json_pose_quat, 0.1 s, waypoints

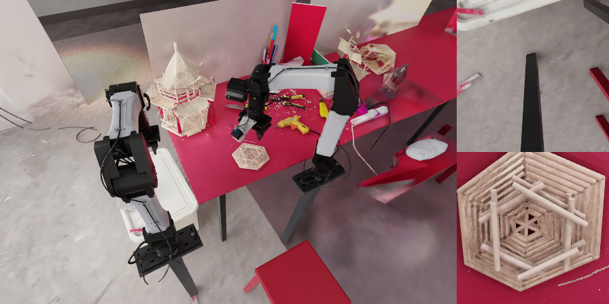R 208 -121 145, 0 0 -100, 94 35 0, 60. L 268 253 176, -1 0 -100, -22 -97 0, 32. Camera -323 254 836, 56 -28 -78, -46 -89 0
{"right": {"position": [0.208, -0.121, 0.145], "rotation": [0.001, -0.569, -0.822, 0.001], "gripper": 0.060}, "left": {"position": [0.268, 0.253, 0.176], "rotation": [0.001, -0.994, 0.113, 0.005], "gripper": 0.032}}

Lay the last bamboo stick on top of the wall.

{"done": true}
